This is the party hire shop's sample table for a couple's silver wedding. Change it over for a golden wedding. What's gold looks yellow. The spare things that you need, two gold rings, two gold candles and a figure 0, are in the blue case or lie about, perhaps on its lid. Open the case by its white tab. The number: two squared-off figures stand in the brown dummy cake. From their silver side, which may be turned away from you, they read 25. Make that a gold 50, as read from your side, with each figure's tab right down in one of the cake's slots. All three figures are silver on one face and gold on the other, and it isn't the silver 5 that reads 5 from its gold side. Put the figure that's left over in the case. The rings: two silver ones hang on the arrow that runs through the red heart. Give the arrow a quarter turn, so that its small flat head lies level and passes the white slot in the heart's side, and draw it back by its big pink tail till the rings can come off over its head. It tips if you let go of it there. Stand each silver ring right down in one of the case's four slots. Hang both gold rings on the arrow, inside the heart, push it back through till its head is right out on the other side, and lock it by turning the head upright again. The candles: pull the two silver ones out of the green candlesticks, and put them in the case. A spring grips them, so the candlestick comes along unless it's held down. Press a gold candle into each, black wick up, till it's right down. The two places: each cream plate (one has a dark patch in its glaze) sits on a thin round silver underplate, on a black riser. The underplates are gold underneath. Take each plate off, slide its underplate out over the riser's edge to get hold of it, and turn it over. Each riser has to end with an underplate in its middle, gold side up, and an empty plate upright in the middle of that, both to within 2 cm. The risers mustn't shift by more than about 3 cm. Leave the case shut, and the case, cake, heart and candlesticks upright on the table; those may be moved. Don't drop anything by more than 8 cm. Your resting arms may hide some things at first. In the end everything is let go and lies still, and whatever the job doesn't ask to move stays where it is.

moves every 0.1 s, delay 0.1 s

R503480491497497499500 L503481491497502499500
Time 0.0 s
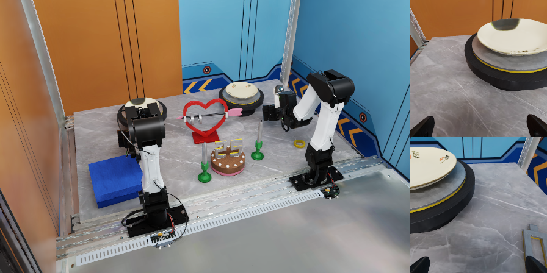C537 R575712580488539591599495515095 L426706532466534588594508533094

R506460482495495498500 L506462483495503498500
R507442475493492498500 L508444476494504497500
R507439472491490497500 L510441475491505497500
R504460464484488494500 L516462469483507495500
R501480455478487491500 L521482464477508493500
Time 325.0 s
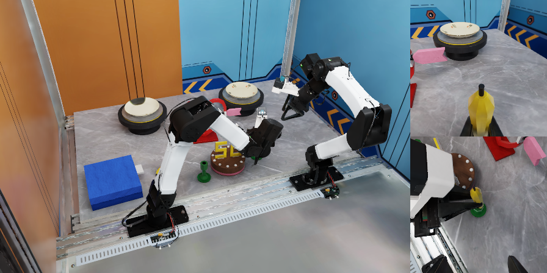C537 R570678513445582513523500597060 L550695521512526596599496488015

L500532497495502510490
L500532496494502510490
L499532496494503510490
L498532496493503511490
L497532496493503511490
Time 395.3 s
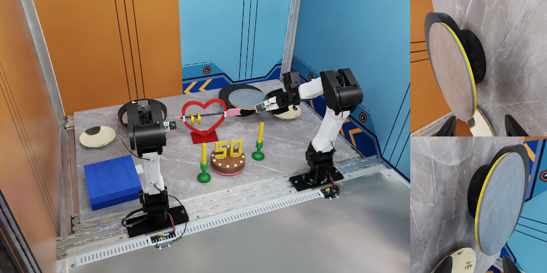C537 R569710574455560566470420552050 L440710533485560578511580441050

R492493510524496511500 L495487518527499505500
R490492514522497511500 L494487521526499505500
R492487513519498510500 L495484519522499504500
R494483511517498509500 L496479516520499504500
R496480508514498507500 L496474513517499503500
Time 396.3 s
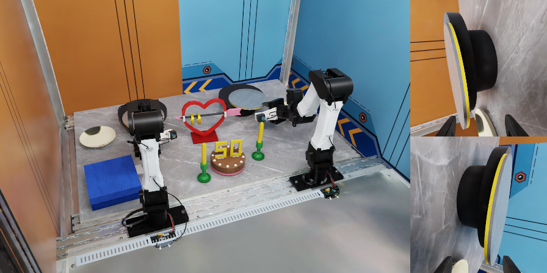C537 R566713579448538577478407531050 L439711538482537591507593463050

R502493498 L498491501504499501500
R501493498 L498492500503499500500
R500493498 L498493500503499500500
R501494498 L499493500503499500500
R501494498 L499493500503499500500
R501493498 L499493500503499500500
R501494498 L499493500503499500500
R501494498 L499493500503499500500
R501494498 L498493501503499500500
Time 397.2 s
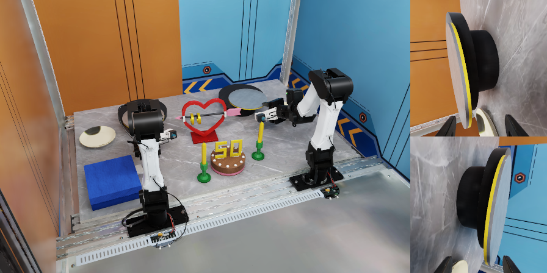C537 R566713579448538576478407531050 L439711538482537591507593464050

R501494498 L498492501503499500500
R501494498 L499493501503499500500
R501494498 L499493501
R500494499 L499493501
R500494499 L498493501
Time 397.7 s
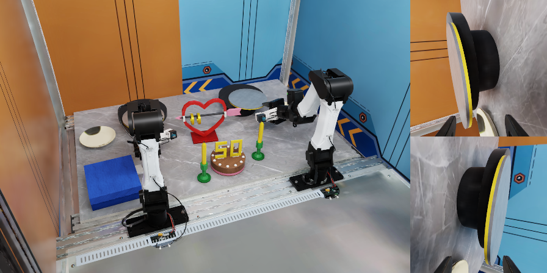C537 R566713579447537576479407531050 L439711538482536591507593464050

R500494500 L499494501
R500494500 L498494500
R500494500 L499494501
R500494500 L499494500
R500494500 L499494500
R496494505505500502500 L497494507506499501500
R492495510508500505500 L496494514509499502500
R488496515510501506500 L495494520512499502500
R486498517511501507500 L494488524515499503500
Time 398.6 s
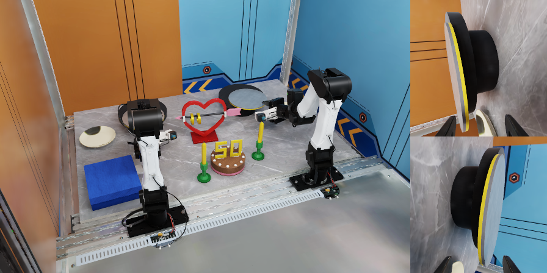C537 R565713581446533577482406527050 L439715540482535592507594465050

R484490518513501508500 L494477528519499504500
R485484522516502509500 L494472530521499504500
R490480519514502507486 L495472522518499504486
R495480514511502505486 L495474514514499503486
R498482509508502503492 L496476508510498502492
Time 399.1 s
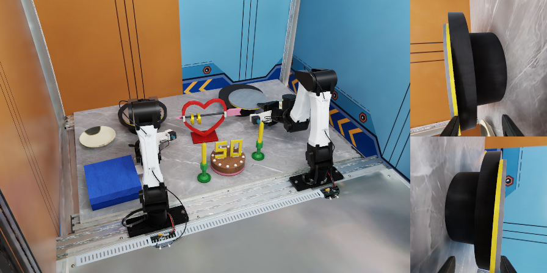C537 R560714585443521580489402518037 L438714547482523596505597478037

R499488507505502501500 L497480506508499502500
R499492506503502501500 L497484506506499501500
R499494506502502500500 L497486505505498501500
R499494506502502500482 L497487505505499501482
R499494506502502500482 L497488505505498501482
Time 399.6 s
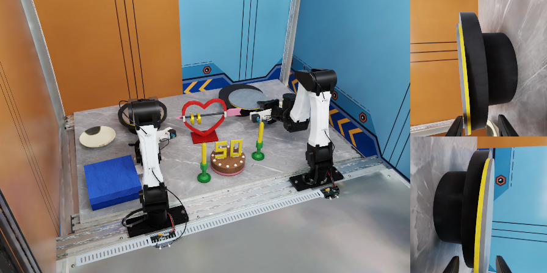C537 R560712586443519580490402516028 L438712547482520596504598480027

R499495505502502500490 L497488505505498501491
R499495505 L497489504504498501500
R499496504 L496490504504498501500
R499497503 L496490504503498501500
R499497503502501500482 L496490504504498501482
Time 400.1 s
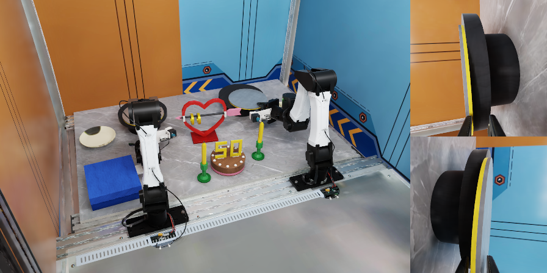C537 R560712586443518580490402515019 L439712547482519596504598481019

R499497503502501500482 L496490504503498501482
R500500503500501500492 L496490504503498501495
R501513499495501498494 L496490504503498501500
R501513499495501498494 L496490504503498501500
R501513499495501498494 L496490504503498501500
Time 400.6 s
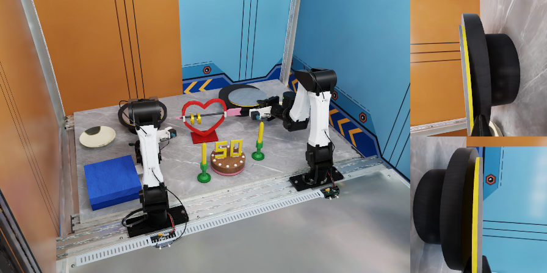C537 R559708587443512581491401509007 L438711547482519597504598482000

R501500499495501498494 L497479503503499501500
R501487499495501499494 L497468502503499500500
R501468499495502503494 L498450501506499497500
R500452500496502508494 L499437502509499493500
R499437503492503521494 L500436502511498480500
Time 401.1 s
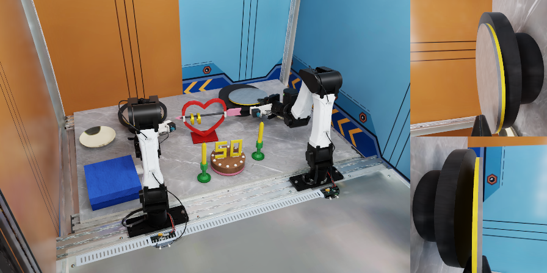C537 R560702586444516581493401515007 L438697548481511598504599490000

R497428506487504531494 L500442502510497468500
R496436507477504544494 L499456503511497451500
R495446507468504554494 L499466505512497438500
R495464507460504561494 L498483505512498428500
R495474507455503564494 L498492506512498423500
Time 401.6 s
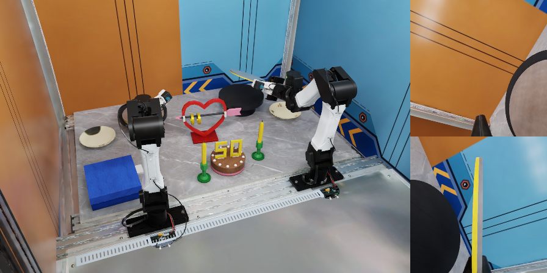C537 R558682588442509581541418539007 L437675550481502598555583509000

R496478508455504566494 L497496506514498420500
R497477508455505568494 L497495506515498419500
R499477511456505568494 L494496506516497418500
R501480514456505569494 L491499506516498418500
R501484515456505568494 L490505507516497417500
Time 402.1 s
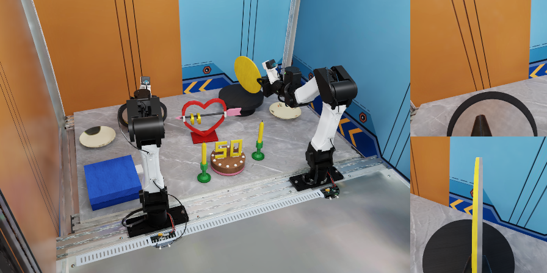C537 R556679590441511580581502559007 L435673552481504598598500520000

R500489514455505568494 L492510508515498417500
R498494512455505568494 L496515509515498418500
R497497511456506568494 L497516509516497418500
R497505511459506564494 L497523509515496423500
R497511511462507560494 L497530509514495427500
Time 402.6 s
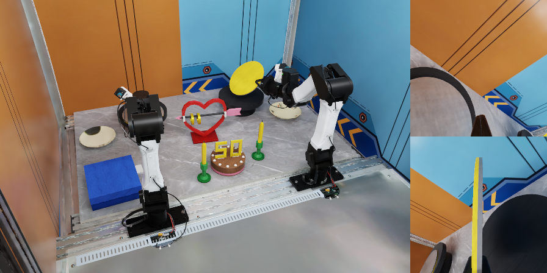C537 R555686593440515579548586520007 L432682555480509598551416518000

R498517510471507546494 L498536507510496442500
R499521507479506534494 L498539504507496456500
R500519505490504521494 L499537501504498473500
R500516504498503512494 L500534499502499485500
R500505504504502506494 L500524498501500493500
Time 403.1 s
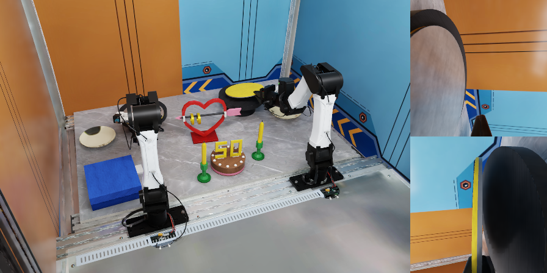C537 R555700595441519578511598484007 L432699558481516597499401516000

R500501503505501503494 L500516498501500497500
R501500501504501501494 L500509498
R501500501504501500494 L500508497
R501500500504501500494 L500508497
R501499501503501500494 L500508496
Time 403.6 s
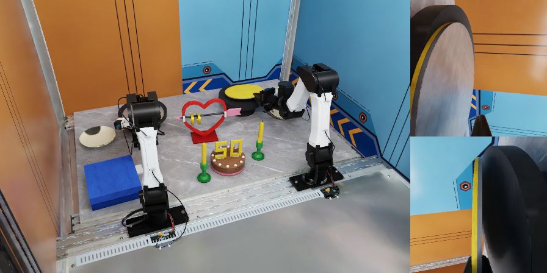C537 R555701596441516579508599486007 L432702558481514597496401514000

R501499501503501499494 L500507496
R501499501503501499494 L500507496
R501499501503501499494 L500508496
R501499501503501499494 L500508497
R501499501503501499494 L500508496
R501499501503501499494 L500508497
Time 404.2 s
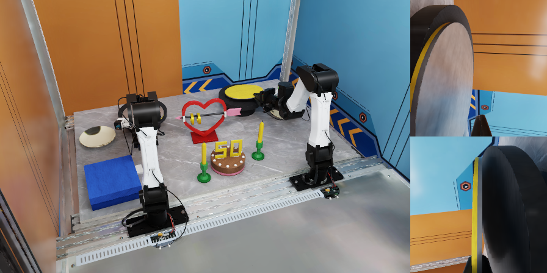C537 R555701596441516579507599486007 L432702558481514597496401513000

L500508497
R501498501 L500508497
R501498501 L500508497
R501498500 L500508496
R500498500 L500507497
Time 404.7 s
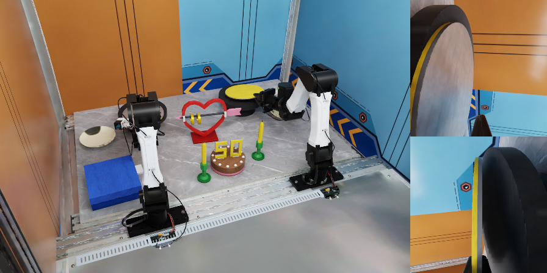C537 R555702596441515579507599487007 L432703558481514597496401514000

R500497500 L500505498
R500497500 L500502499
R500498500 L500502499
R500498500 L500502499
R500497500 L500502499
R500497500 L500502499
R500497500 L500502499
R500498500 L500502499
R500498500 L500502499
R500498500 L499502499
R499498500
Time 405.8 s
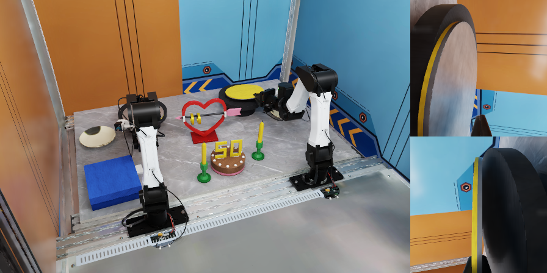C537 R555702596441515580508599487007 L433704557481515597496401515000

R500498500
R500497501
R500497501
R496498502 L499495505496500500500
R492498503 L498491510493500499500
R489497505 L497486516490500498500
R487497506 L496477520490500499500
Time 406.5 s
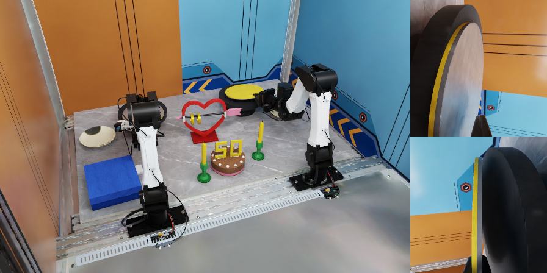C537 R554702596442515580508599488007 L432705559481522596495402521000

R490497506 L496477520488500498514
R493497505 L497485519485500498505
R498507502493500496514 L498494518482500497500
R499517500487501492510 L498497517481500497500
R501525497481501487520 L498501518480500497507
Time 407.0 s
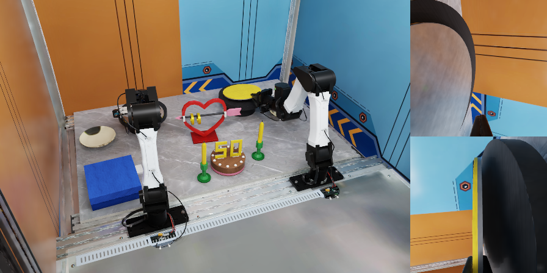C537 R552705596443520579511598483018 L430697569482533593492406533001

R501522495479501486511 L498508518479501496508
R502519493476501484507 L499518518476501496507
R504522490472501482500 L500524516475501495500
R505518488471500480500 L500522515475500496500
R506514487470500479500 L500518514476500496500
